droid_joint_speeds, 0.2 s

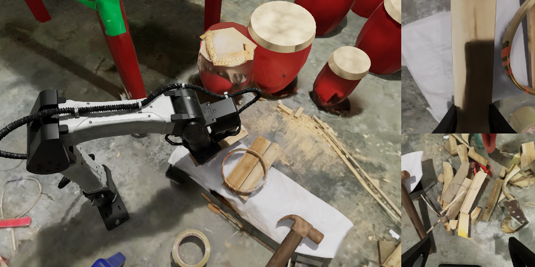R joints -13 76 98 -83 -7 -12, 274 -352 312, 48 2 -87, 2 -100 -1, 94. L joints -15 91 74 -64 -2 -18, 302 233 136, 16 -2 -99, 5 -100 2, 36. Camera 154 5 797, 23 38 -89, 85 -52 -1

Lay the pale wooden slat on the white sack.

[0.00, 0.00, 0.00, 0.00, 0.00, 0.00, 0.00, -0.07, 0.04, 0.05, -0.02, -0.03, -0.13, 1.00]
